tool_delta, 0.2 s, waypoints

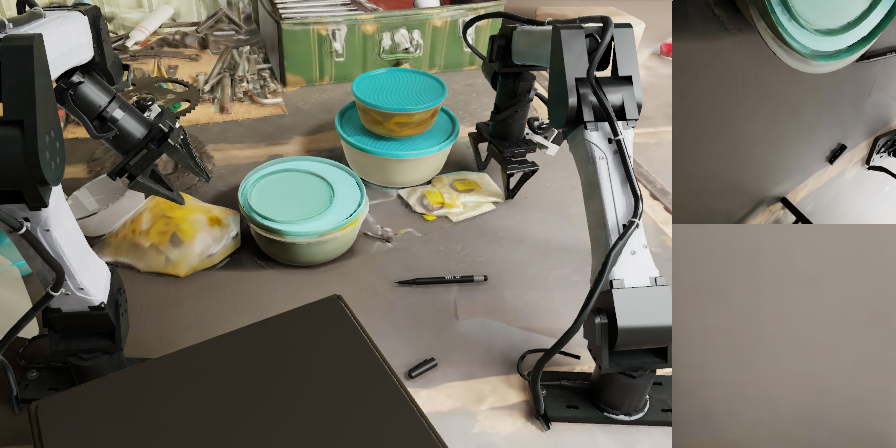R 279 622 980, -4 100 -1, 31 0 -95, 91. L -194 468 722, 65 76 -1, 75 -65 13, 41. Camera 643, 0 59 81, 100 0 0

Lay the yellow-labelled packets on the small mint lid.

R499503511500500500501 L500500500500500501501
